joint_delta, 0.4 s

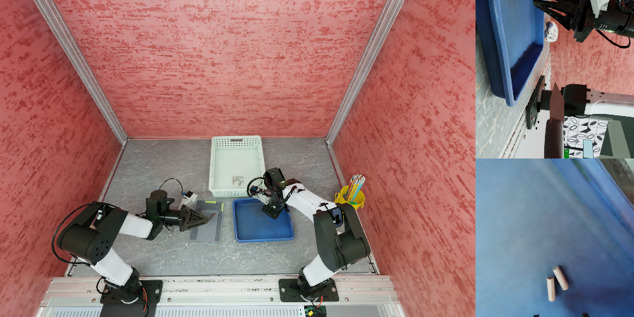R joints 19 91 54 -42 -1 -35, 287 -201 41, 18 8 -98, 81 -58 10, 24. L joints -18 96 22 48 73 -66, 216 64 103, -5 -99 -14, 2 -14 99, 9. Camera -133 -58 888, 64 -1 -77, -1 -100 0

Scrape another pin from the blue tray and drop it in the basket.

R504504493506508482499 L500500501500500500491
